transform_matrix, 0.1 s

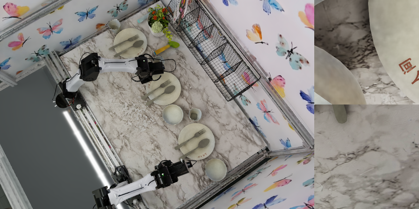R 232 -360 175, 16 -5 -99, -23 -97 2, 0. L 409 156 61, 9 17 -98, -22 -96 -19, 6. Camera 197 -303 1445, 13 20 -97, 84 -54 0
right matrix: 0.960 -0.226 0.163 0.232 -0.220 -0.974 -0.055 -0.360 0.171 0.017 -0.985 0.175; gripper: 0.000
left matrix: 0.971 -0.219 0.095 0.409 -0.233 -0.957 0.175 0.156 0.052 -0.192 -0.980 0.061; gripper: 0.006

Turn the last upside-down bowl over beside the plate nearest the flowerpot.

right matrix: 0.942 -0.231 0.242 0.236 -0.224 -0.973 -0.056 -0.361 0.248 -0.001 -0.969 0.190
left matrix: 0.968 -0.247 0.054 0.399 -0.252 -0.928 0.273 0.167 -0.017 -0.278 -0.960 0.049; gripper: 0.000
